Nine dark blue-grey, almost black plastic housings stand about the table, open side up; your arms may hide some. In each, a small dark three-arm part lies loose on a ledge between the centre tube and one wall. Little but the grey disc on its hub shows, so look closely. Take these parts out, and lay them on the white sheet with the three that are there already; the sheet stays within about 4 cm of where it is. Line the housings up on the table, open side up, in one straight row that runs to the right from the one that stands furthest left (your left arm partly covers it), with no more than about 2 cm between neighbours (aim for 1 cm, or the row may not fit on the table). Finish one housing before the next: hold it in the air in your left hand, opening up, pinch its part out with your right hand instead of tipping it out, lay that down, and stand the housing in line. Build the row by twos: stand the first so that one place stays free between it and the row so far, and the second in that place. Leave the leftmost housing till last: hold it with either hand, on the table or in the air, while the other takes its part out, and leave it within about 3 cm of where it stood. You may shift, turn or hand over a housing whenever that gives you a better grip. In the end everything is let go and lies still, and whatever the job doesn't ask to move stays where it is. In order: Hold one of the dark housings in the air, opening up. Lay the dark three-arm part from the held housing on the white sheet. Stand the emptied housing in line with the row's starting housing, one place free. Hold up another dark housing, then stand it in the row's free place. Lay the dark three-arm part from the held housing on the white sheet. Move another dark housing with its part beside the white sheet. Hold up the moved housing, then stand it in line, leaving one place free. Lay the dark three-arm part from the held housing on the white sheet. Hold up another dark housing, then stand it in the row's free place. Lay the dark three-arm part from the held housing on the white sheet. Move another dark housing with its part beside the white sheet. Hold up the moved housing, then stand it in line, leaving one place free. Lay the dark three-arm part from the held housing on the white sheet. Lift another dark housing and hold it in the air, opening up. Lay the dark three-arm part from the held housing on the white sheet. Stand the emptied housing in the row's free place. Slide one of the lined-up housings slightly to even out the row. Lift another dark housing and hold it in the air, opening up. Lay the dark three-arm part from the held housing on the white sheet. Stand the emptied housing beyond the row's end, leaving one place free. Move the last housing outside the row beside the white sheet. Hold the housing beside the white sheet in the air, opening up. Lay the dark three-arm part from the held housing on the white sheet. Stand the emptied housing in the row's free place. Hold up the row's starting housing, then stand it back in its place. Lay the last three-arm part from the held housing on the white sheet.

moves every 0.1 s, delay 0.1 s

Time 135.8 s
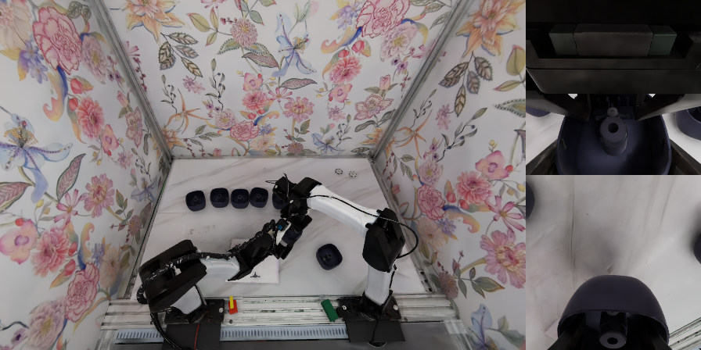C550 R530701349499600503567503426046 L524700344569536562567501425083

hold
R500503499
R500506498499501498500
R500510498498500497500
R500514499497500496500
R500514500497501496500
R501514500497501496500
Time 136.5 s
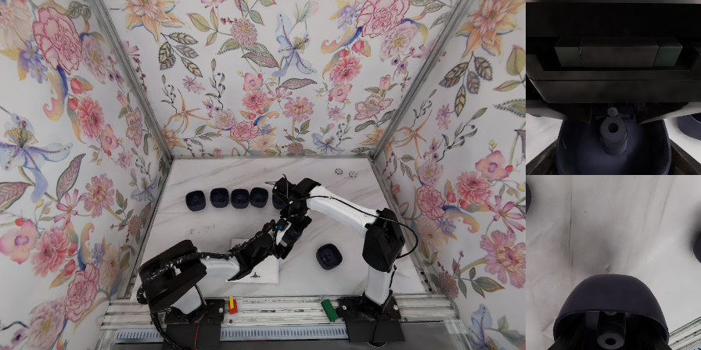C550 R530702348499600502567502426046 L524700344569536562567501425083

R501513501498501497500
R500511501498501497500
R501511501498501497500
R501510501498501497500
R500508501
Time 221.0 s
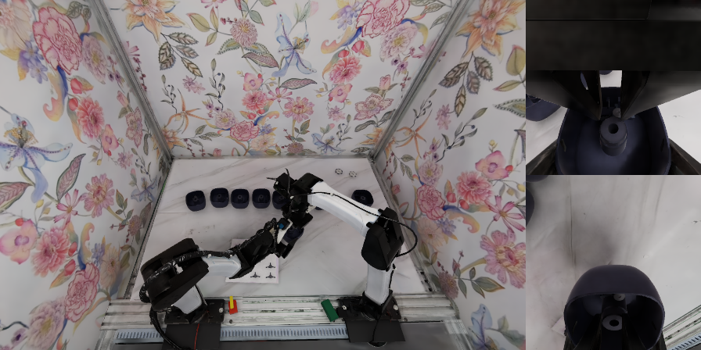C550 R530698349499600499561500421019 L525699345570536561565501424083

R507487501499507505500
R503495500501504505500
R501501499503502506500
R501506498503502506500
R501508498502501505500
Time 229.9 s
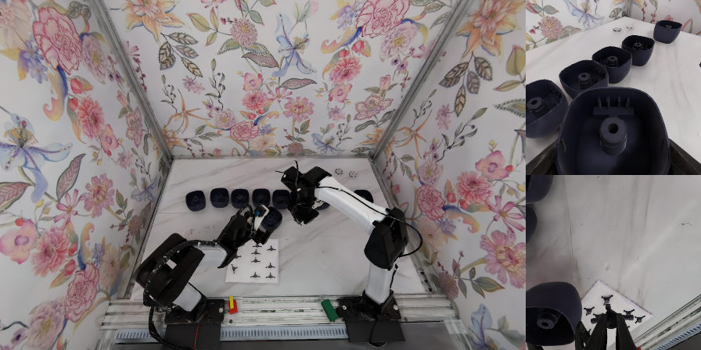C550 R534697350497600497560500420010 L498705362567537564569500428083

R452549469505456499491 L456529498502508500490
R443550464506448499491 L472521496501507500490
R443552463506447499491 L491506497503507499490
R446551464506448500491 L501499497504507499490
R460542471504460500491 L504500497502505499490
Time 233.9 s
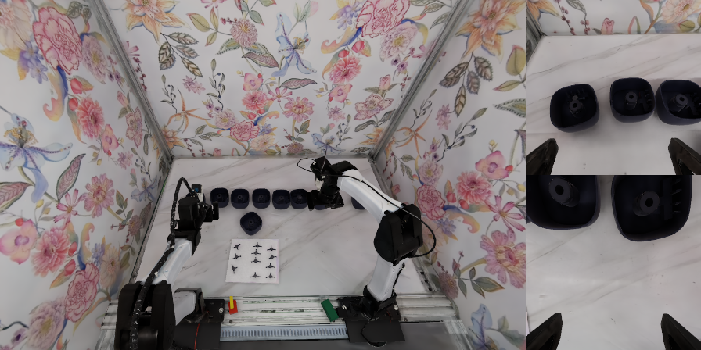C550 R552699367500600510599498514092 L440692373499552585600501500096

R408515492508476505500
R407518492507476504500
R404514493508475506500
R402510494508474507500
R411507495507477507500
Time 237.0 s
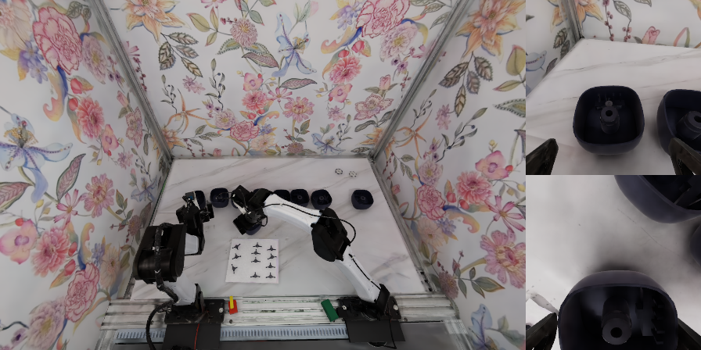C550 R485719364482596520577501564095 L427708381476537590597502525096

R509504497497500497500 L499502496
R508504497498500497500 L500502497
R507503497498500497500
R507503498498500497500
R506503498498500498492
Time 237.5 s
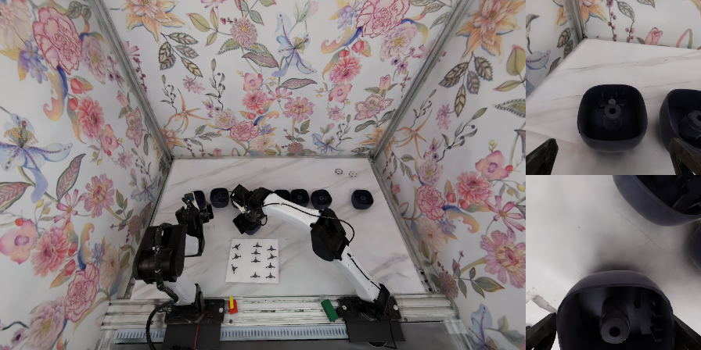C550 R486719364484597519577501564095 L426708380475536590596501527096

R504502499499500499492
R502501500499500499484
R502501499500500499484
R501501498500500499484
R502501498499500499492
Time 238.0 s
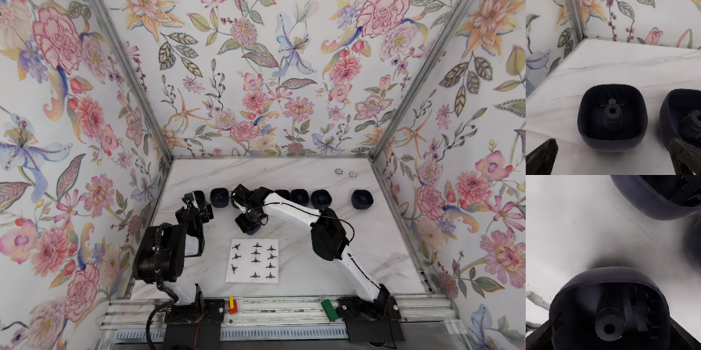C550 R487719364484597518577500563085 L426708380475536590596501527096

R502497497499499499492
R502492496499499499492
R508479498500496499490
R512466501501493501490
R533465505502486503490
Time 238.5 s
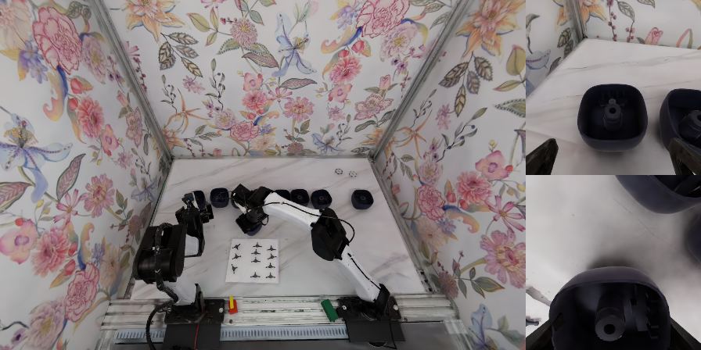C550 R489719363486598516575500566085 L426708380475536590596501527096

R553463507504481504490
R575465507505477505490
R579466512507473508490
R578473512507470509490
R577479509506468508490
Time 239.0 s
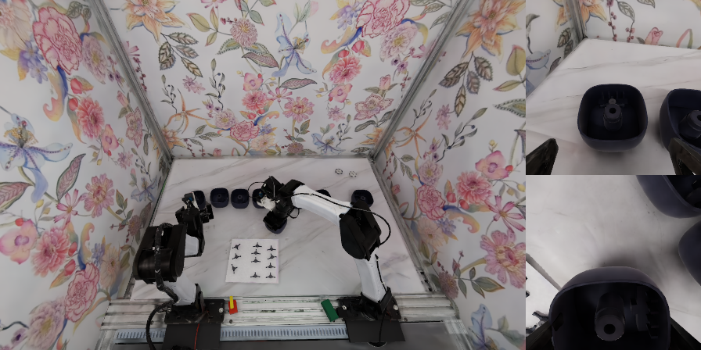C550 R523714364486599508560502580085 L426708380475536590596501527096

R577484506506467507490
R578485504505466507490
R579485502505465506490
R581485501505465506490
R582487496504465505490
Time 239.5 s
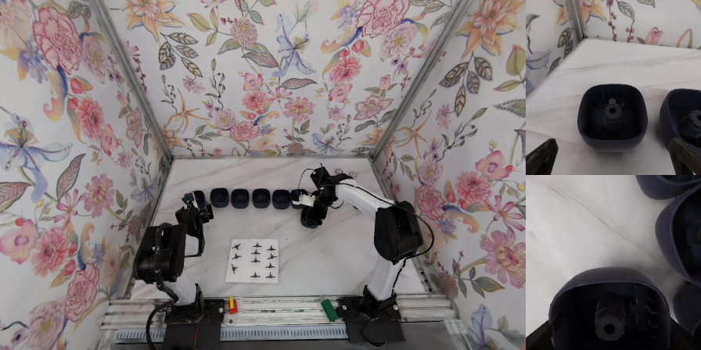C550 R560712368479598503533504594085 L426708380475536590596501527096

R582489493503466504490
R572488492502470504490
R562486493500473504490
R537481512500480504490
R516480526499486504490
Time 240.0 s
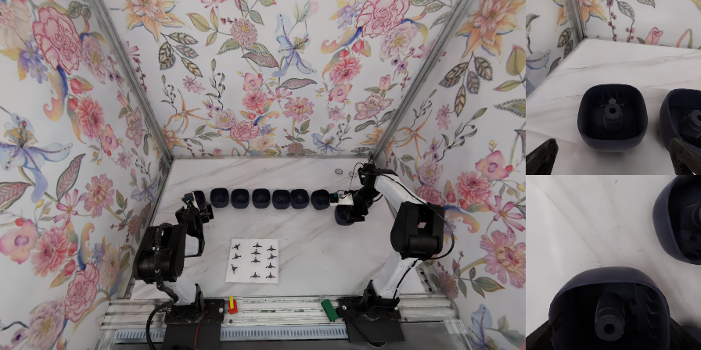C550 R594709371477597499508503600085 L426708380475536590596501527096

R499488545499491504490
R494496556499495503490
R492513548499497503490
R489525535499498503490
R488524510496498503490
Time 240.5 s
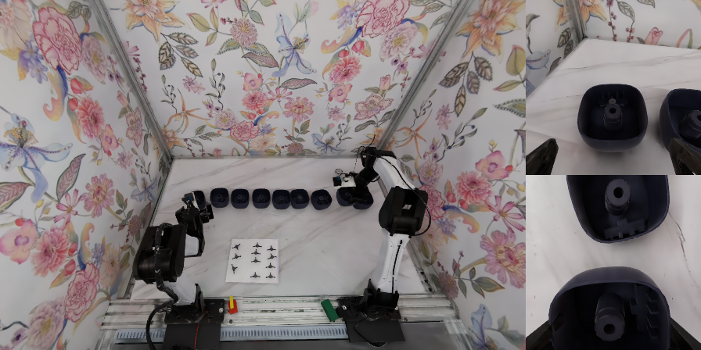C550 R596712394476597500501501600085 L426708380475536590596501527096

R490516503498499503490
R491504501
R492498501502499503490
R491497499
R491497498
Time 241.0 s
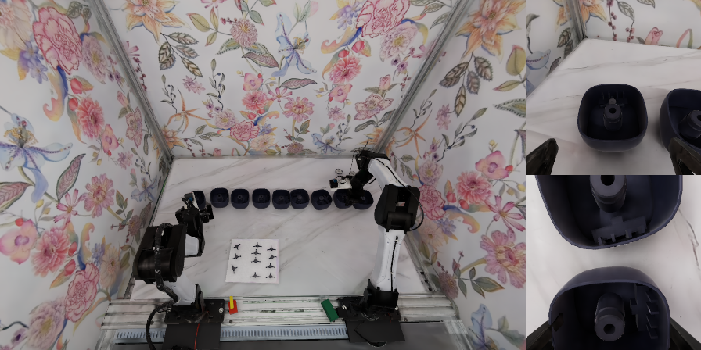C550 R596718395476597498501502600085 L426708380475536590596501527096

R491496497
R492496497
R493495497
R494494499
R496494499
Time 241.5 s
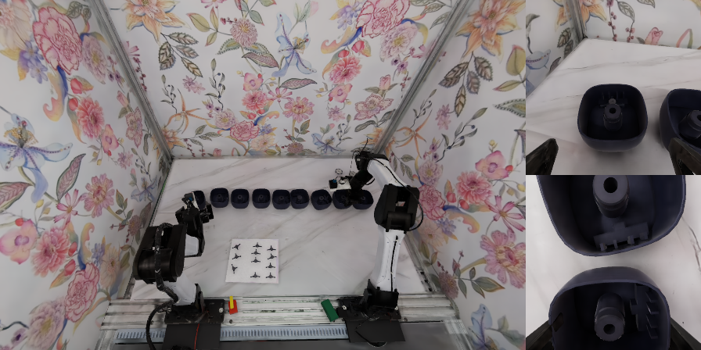C550 R594718394474597497500503600085 L426708380475536590596501527096

R498494500
R500494500
R501494500
R501495500
R501496500
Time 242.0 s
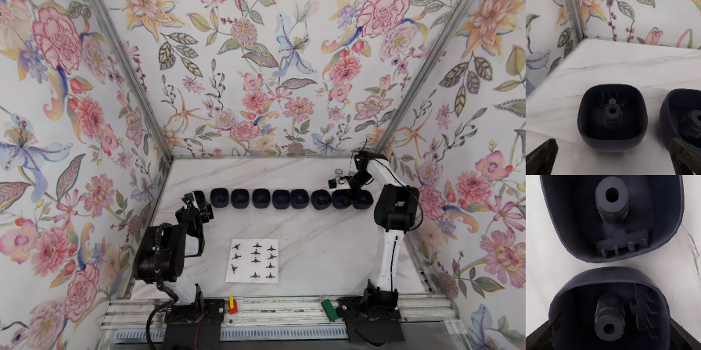C550 R593717394473596498500502600085 L426708380475536590596501527096

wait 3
R501503500
R501506501
R501509500
R501512500
R501512500
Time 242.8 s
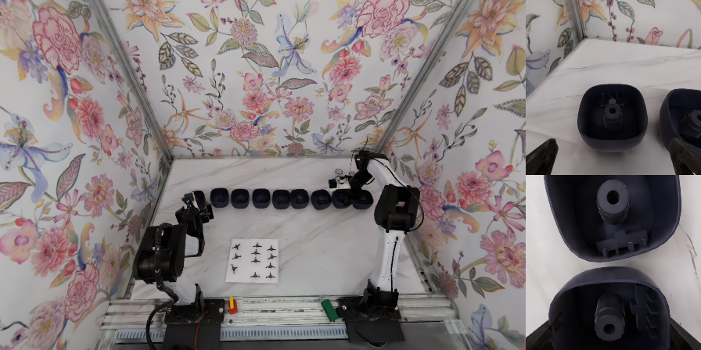C550 R593718394473596497500503600085 L426708380475536590596501527096

R501507503
R501505504501501499514
R502503504501501499512
R501503503501501499509
R501503503
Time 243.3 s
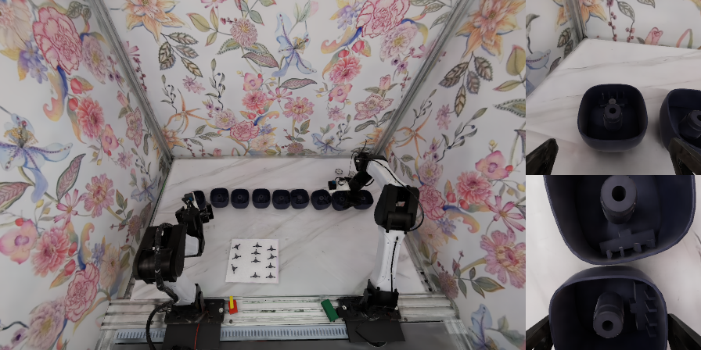C550 R593719393473596497500503600095 L426708380475536590596501527096

R501500501500500500500
R501496497498501500500
R500478496497503500500
R500461495496505499500
R495441496498515498500
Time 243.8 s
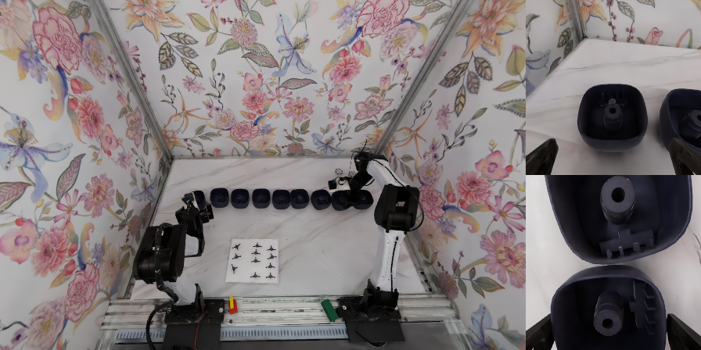C550 R593715394473596497501503600095 L426708380475536590596501527096

R489434492498525497500
R478443483497540496492
R472452480498551495492
R468472477496558495484
R469489479496562495484
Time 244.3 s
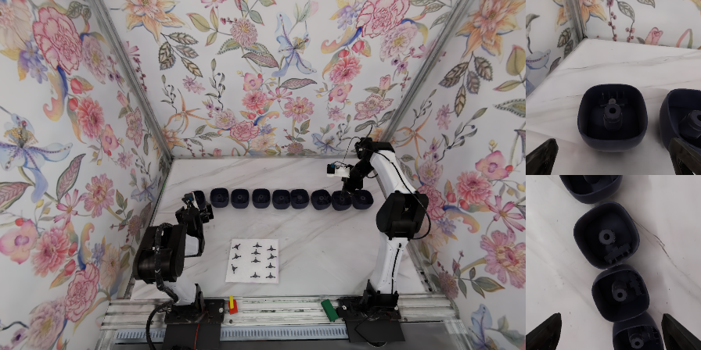C550 R583692388479597507541502591083 L426708380475536590596501527096

R472502483495565495484
R473506484495566495484
R473504485497567495484
R473501484498567495484
R473499483498567495488
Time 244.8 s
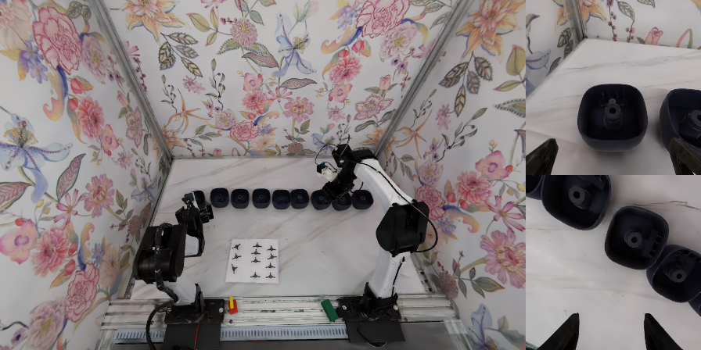C550 R568693376492599508591504541052 L426708380475536590596501527096

R473499483498567496494
R473500481496567497500
R473500479496567497500
R472499481496566497500
R470499483497564498500
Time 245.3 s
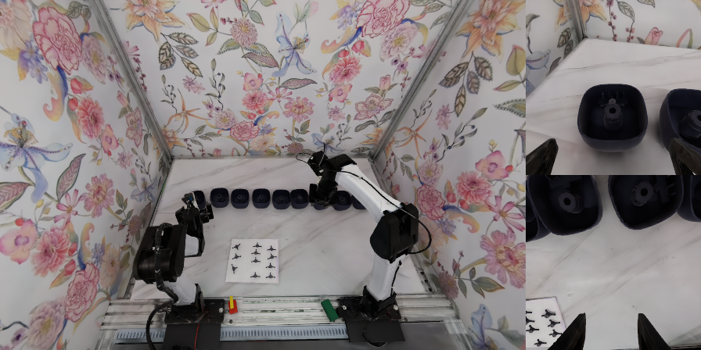C550 R553691366499600504595502469046 L426708380475536590596501527096

R474503487497556498500
R478507488496549497500
R488508495497534497500
R493508500498521497500
R499507504499512497500
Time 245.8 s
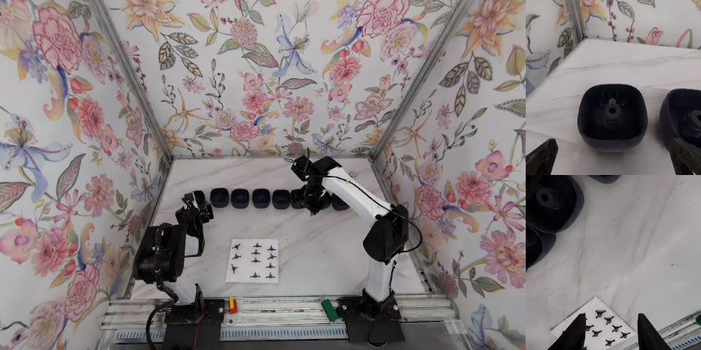C550 R543690360500600501568501427046 L426708380475536590596501527096

R500507505499506497500
R500507506499504497500
R501507506499502497500
R501507506500502497500
R501507505500501496500
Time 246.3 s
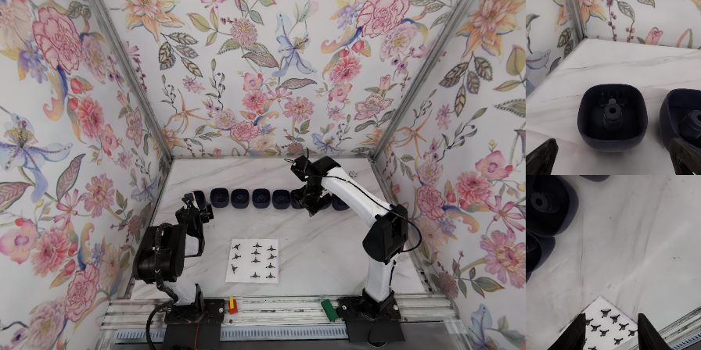C550 R543691360500600501565501424046 L426708380475536590596501527096

R501506505500501497500
R502503504
R502501503
R502499502
R502499501
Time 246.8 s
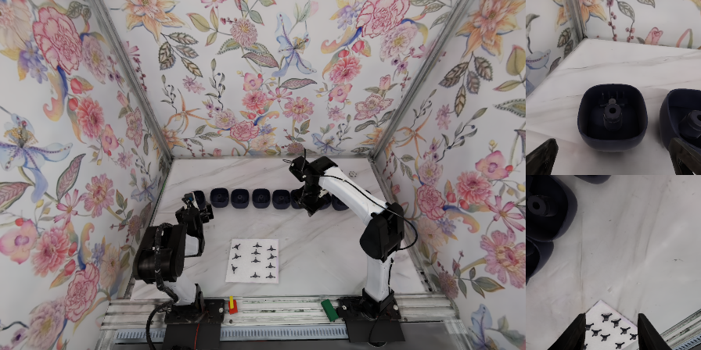C550 R543692362502600501564499423046 L426708380475536590596501527096

hold
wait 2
L499499501
L499499503501500500500
L498504510
L496509517
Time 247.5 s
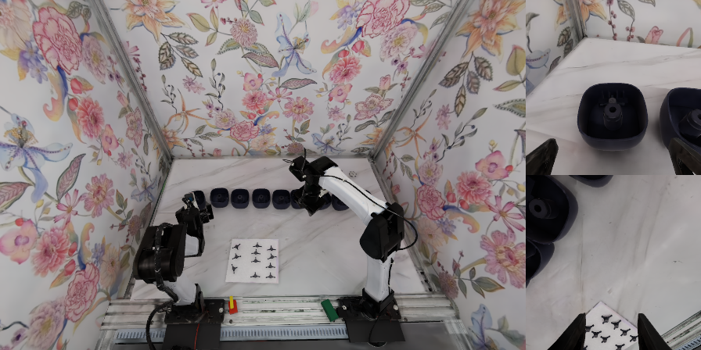C550 R543692362503600501564499423046 L426710380475538589596502527096

L494511525504500500500
L492506532507500501500
L492499529508500501500
L493493524508500501500
L495486517508500501500
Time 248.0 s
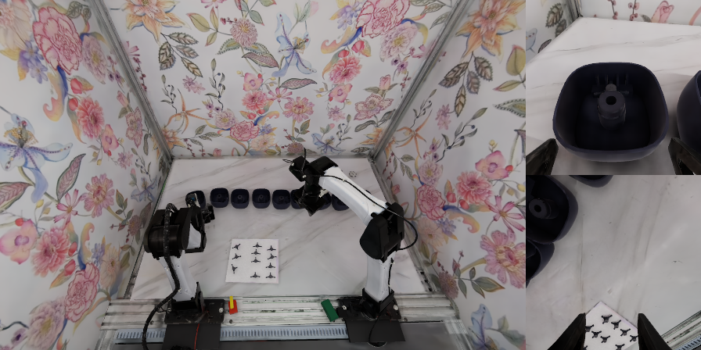C550 R543692362503600501564499423046 L424721386475542587596502527096

L496485513507500501500
L497486510506500501500
L497487509505500501500
L497487509505500501500
L497488508505500501500
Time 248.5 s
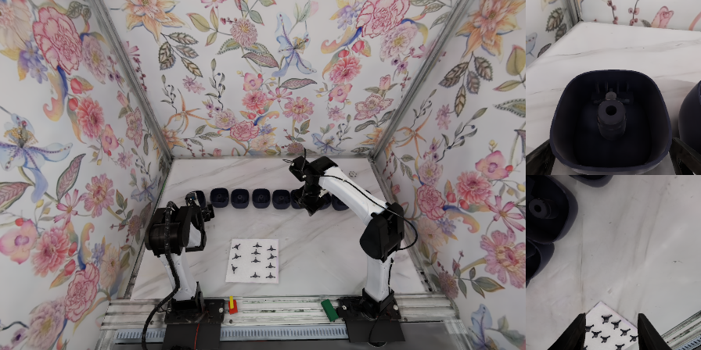C550 R543692362503600501564499423046 L424720387474540588596502527096

L498489507504501501500
L499493504
L500496502501501501492
L501497501501500500492
L500498500501500500484
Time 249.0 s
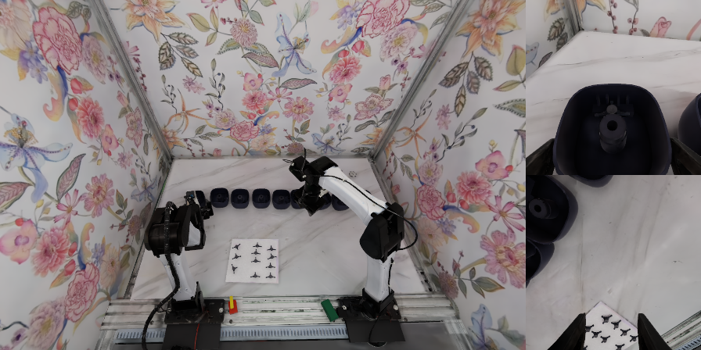C550 R543692362503600501564499423046 L423717389475537589596502527089

L500498500501500500484
L500500500500500500486
L500500500500500500487
L500499499498500500492
L500498497497500500492
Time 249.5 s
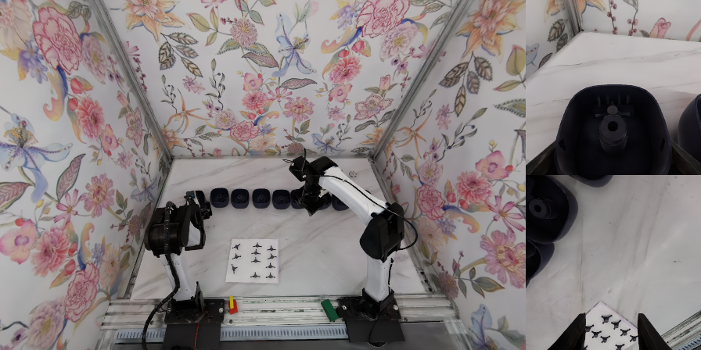C550 R543692362503600501564499423046 L423717389475537589596501527083

L501483496496500499492
L501469496495500499490
L503452497498501500490
L505446498499502500490
L523464490498507500490
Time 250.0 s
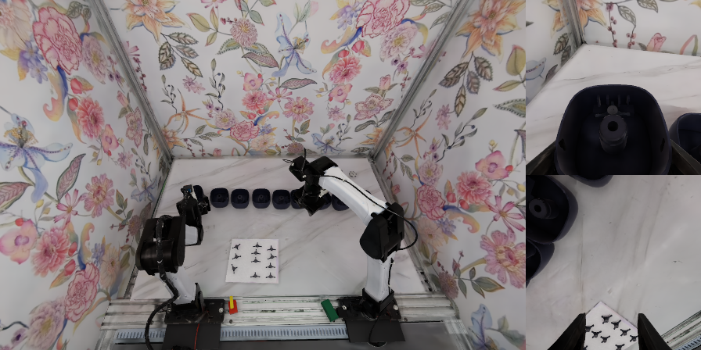C550 R543692362503600501564499423046 L424701389475534591596501526083

L540482482496513500490
L564501471494520500490
L579512461493525500490
L585514456494527500490
L585511456496527500490
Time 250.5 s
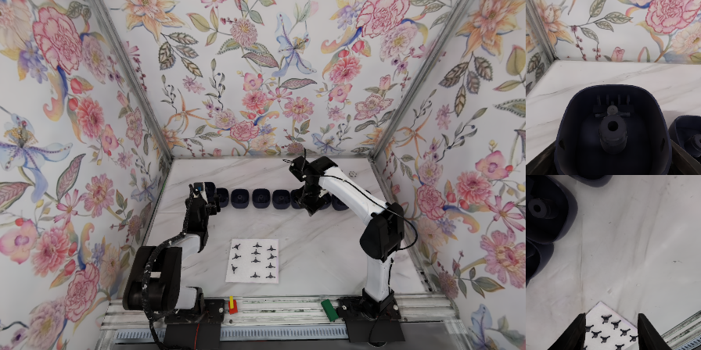C550 R543692362503600501564499423046 L447694380499535594600501501083

L584507457497527501490
L583506458498527501490
L581506458498526501490
L580507458498525501490
L579507458498525501490
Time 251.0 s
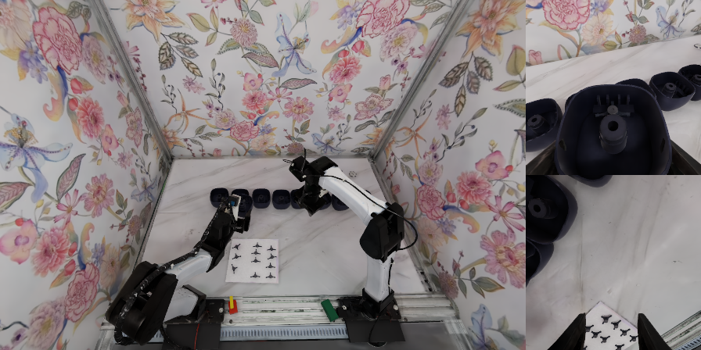C550 R543692362503600501564499423046 L485694364538534586591501459083

L578507459498524501490
R500500499 L577503463499523500490
L579495467501523498490
R495494495500501500500 L565495476502518496490
R490488492 L552501482502514496490
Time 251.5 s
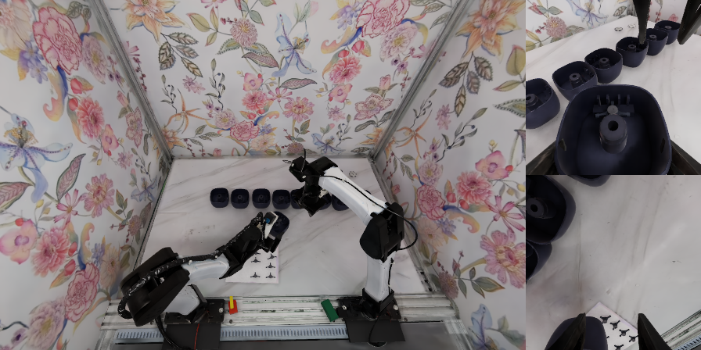C550 R544693361503600500564498423046 L518698348565539566570502429083

R476489482 L530504490501508497490
R462492474 L515502496501504497490
R466499475 L508494500502501496490
R475503482501501501500 L506491500502501496490
R489503493501503501500 L505494500501501497490
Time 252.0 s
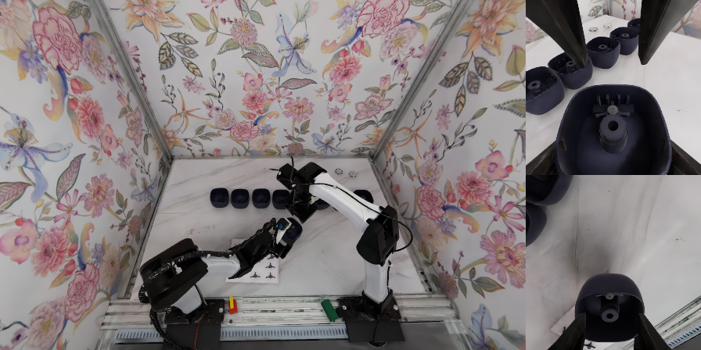C550 R532692351504600499567497426046 L524701345569539561566502424083

R497501500502503501500 L504495500
R498499503502502501500 L504495500
R498498503503502501500 L504495500
R498497503503502502500 L503496500
R498497503503501501500 L503497500
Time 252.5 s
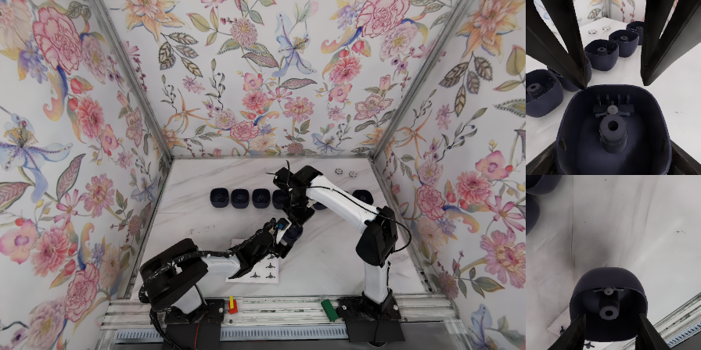C550 R532693351504600499565496424046 L525700345570538561565501424083

R499497503 L502498500
R499498503
R500498503
R500498502
R500498502
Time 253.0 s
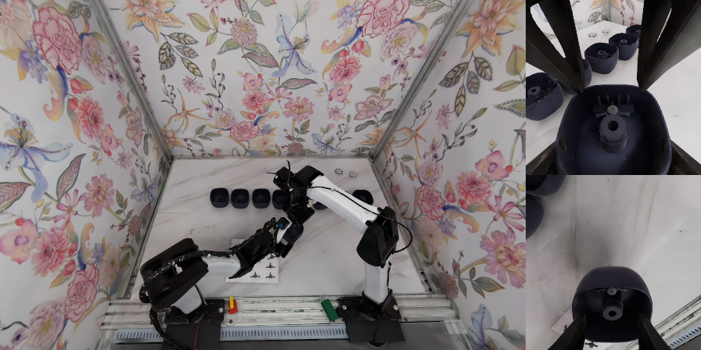C550 R532693351503600500564498424046 L525699345570537561565501424083

R500498502
R500498501
hold
R499498501
R499498501
hold
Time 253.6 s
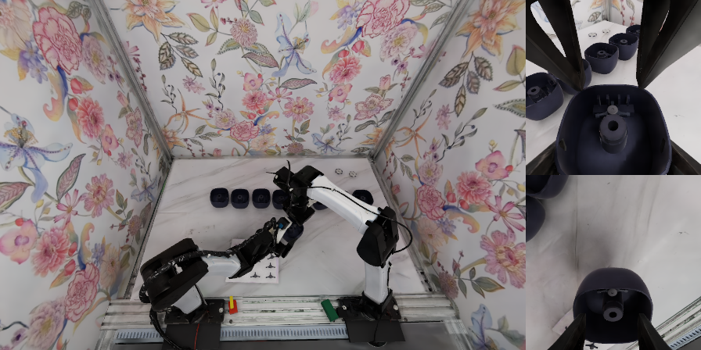C550 R532692352503600501564499424046 L525699345570537561565501424083

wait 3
R497502499500500503500
R493504498502499505500
R491511496503498506500
R491519493502498507500
R491525493500498505500
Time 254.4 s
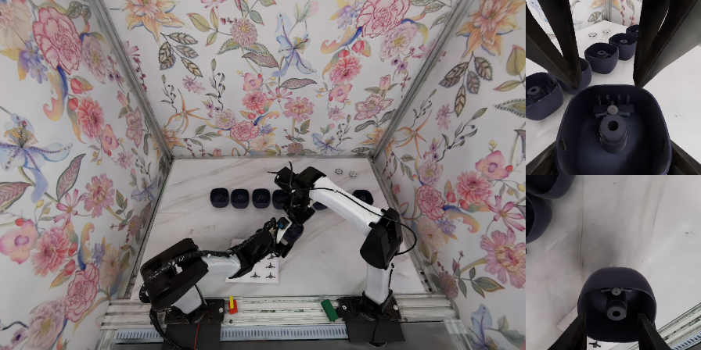C550 R532693351501600504565503424046 L525699345570537561565501424082

R492527495499498504500
R493521498499498503500
R495516497
R495509497
R496507496
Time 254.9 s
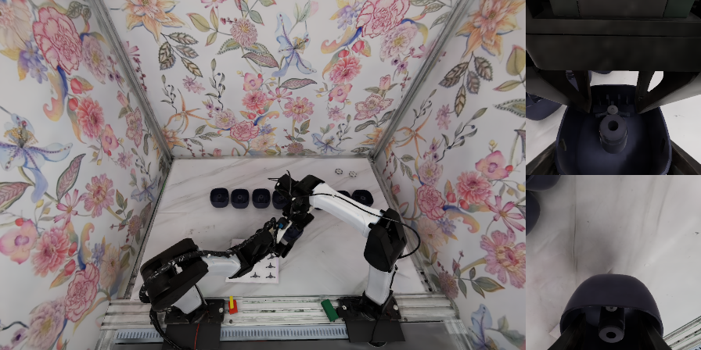C550 R531700351499600504565504424046 L525699345570537561565501424082

R496505495
R497505495
R497505494
R498506494
R498505495
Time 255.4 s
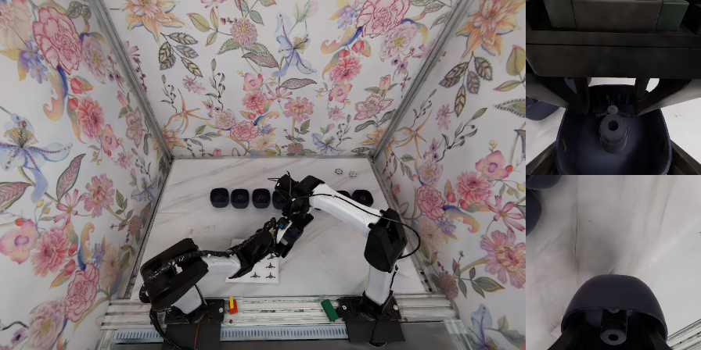C550 R531700350498600504565504424046 L525699345570537561565501424082

R498503497
R498500498
hold
hold
hold
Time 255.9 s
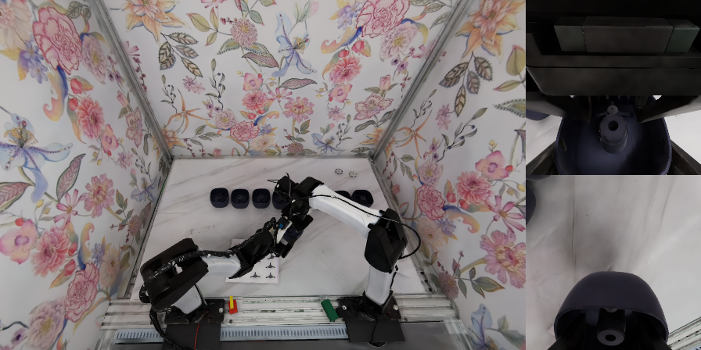C550 R530701349497600503566504425046 L525699345570537561565501424082

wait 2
R501503500499501498500
R501505500
R501510500497501497500
R501516500496501496500
R501516501496501496500
R500516501496501496500
R500513501497501496500
R500511501498501497500
R500509501498501497500
R500509501498501497500
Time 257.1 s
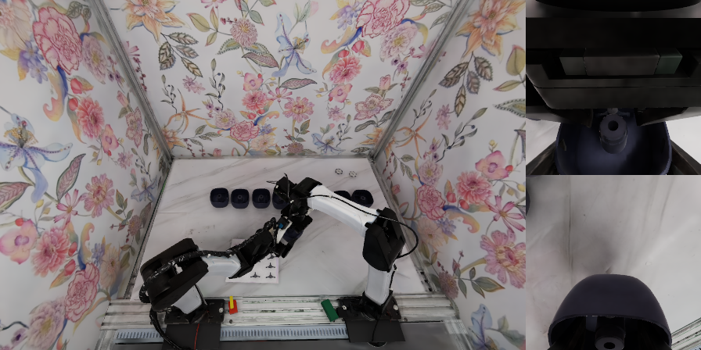C550 R530703349499600501566502425046 L525699345570537561565501424082

R500508501
R500504501
hold
R501498502 L500498501
R501498502501500500492 L500498501
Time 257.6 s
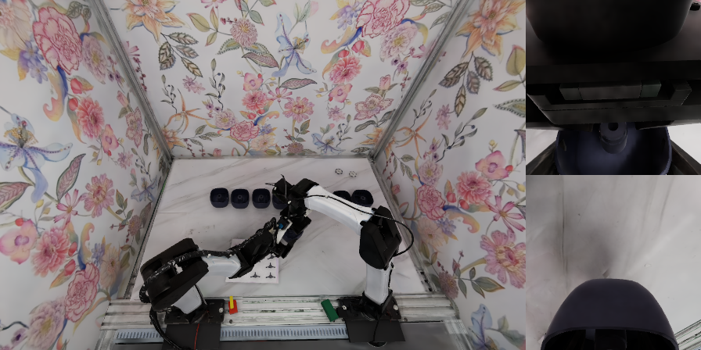C550 R530705349501600499566499425046 L525700345570538560565501424082

R501499502500500500492 L500498500
R501499501500500500486 L501498500
R501499501500500500489 L501498500
R501500500500500500492 L500498501
R502500500500500500492 L500498500
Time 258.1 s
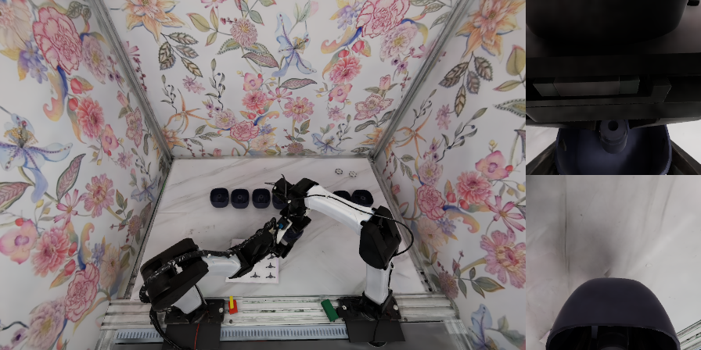C550 R530705349501600500566500425036 L525700345570537560565501424082

R502498499500500499492
R503497498
R503488497499500499490
R503480497
R503472498
R504469498
R506473499
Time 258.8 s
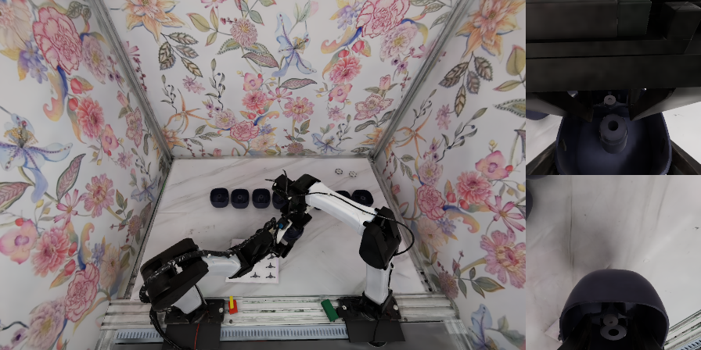C550 R530698350500600501566500425036 L525700345571537560565501424082

R507479501499499499490
R508490500
R508498501
R506501501
R503501501
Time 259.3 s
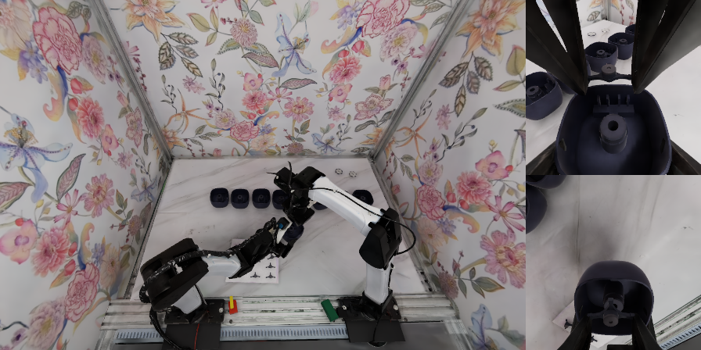C550 R531692350501600500566500425036 L525700345571537560565501424082

hold
hold
hold
L497500502501501500490
R500500502 L494501503501503500490
R496503499501498501490 L477505512500504501490
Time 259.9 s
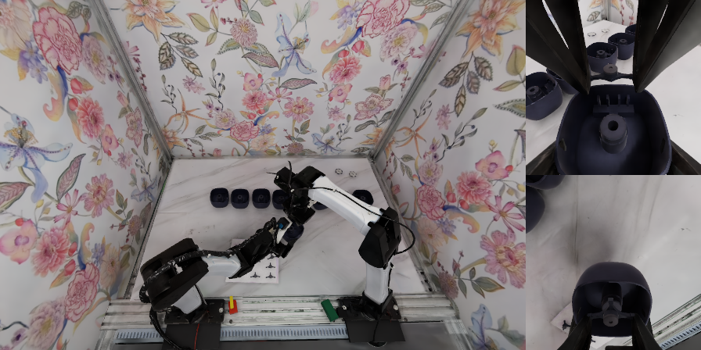C550 R531692350501600500566499425036 L525699345571536560564501424082

R491505497501495501490 L458510522499504502490
R473517482502485501490 L436501533498500503490
R458528469502476501490 L428489535497498502490
R440542449501465500490 L424479532498495501490
R429548441502459501490 L424481528498493502490
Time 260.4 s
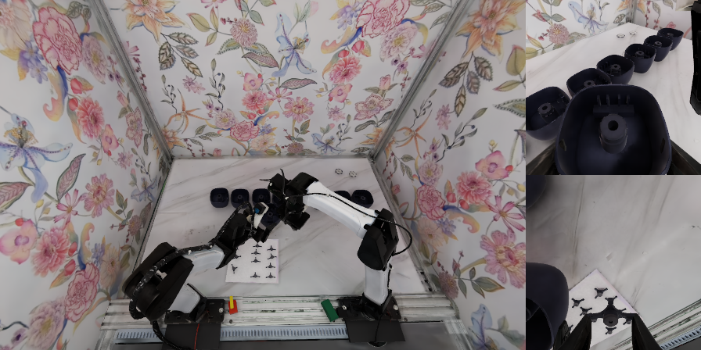C550 R522698342502600501580499441036 L498693363564534569573500432082

R428552441502458502490 L425494526496491503490
R429554443502459502490 L426501529496490502490
R441552455502467502490 L425506530496489501490
R453550466502475502490 L425506532497489501490
R471538483502485503490 L425506533497488501490
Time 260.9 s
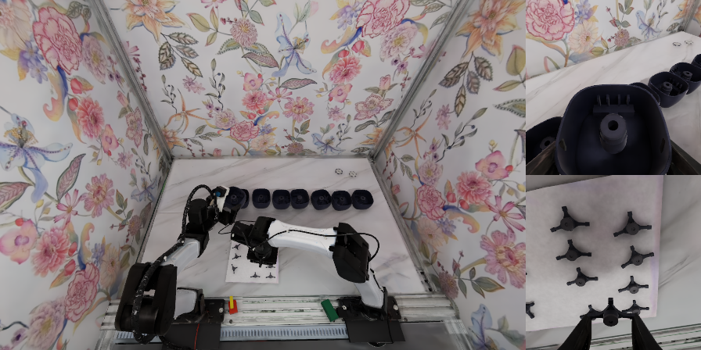C550 R499720317505600500599496488036 L461690377545534583588501452082

R483527494502493504490 L424505534497488500490
R492514501502497504490 L426504534498488500490
R497510500 L428505534499488500490
R499508499 L446514526500491500490
R500507498 L462522520501495500490
